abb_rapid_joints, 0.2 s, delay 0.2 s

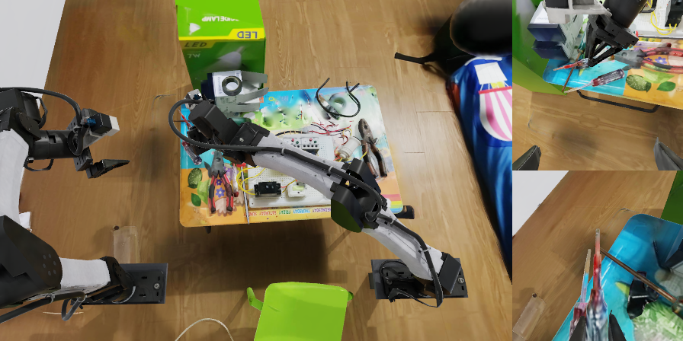R joints 57 155 140 -29 6 25, 387 201 63, 48 56 -67, 57 -78 -25, 16. L joints 21 88 70 -67 49 95, 306 352 174, 32 -68 -66, -94 -30 -14, 91. Camera -10 52 854, 34 -2 -94, -2 -100 1
T_ROB_R: MoveAbsJ [57.3,154.6,140.1,-28.6,6.0,24.7], vmax, fine, tool0;
T_ROB_R: g_MoveTo 16.2;
T_ROB_L: MoveAbsJ [20.8,88.2,69.8,-67.2,48.6,94.7], vmax, fine, tool0;
T_ROB_L: g_MoveTo 90.9;

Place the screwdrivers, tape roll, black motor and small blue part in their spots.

T_ROB_R: MoveAbsJ [56.8,159.7,143.1,-28.7,5.8,23.4], vmax, fine, tool0;
T_ROB_R: g_MoveTo 0.0;
T_ROB_L: g_MoveTo 91.8;
